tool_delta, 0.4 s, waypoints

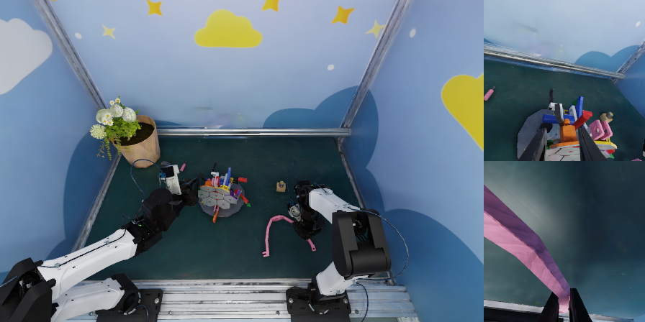R 250 847 327, 14 98 -17, 89 -5 44, 8. L -168 654 448, 33 21 92, 89 -39 -23, 32. Camera 889, 0 77 63, 100 0 0

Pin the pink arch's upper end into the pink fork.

R500500500500500500492 L458348568514476525501
